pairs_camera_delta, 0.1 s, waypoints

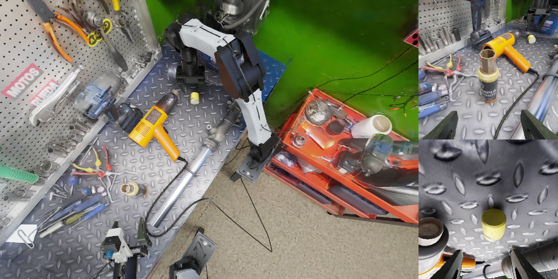R -67 -191 822, -1 59 81, 100 1 1, 56. L -234 246 619, -14 -79 59, 99 -14 4, 72. Camera 804, 0 -28 -96

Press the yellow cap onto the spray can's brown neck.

R: position x=+10 y=+15 z=+30 rotation rx=-0.3 ry=+1.2 rz=+0.0 grip=+1 | L: position x=+0 y=+0 z=+0 rotation rx=+0.2 ry=+0.2 rz=-0.6 grip=-1
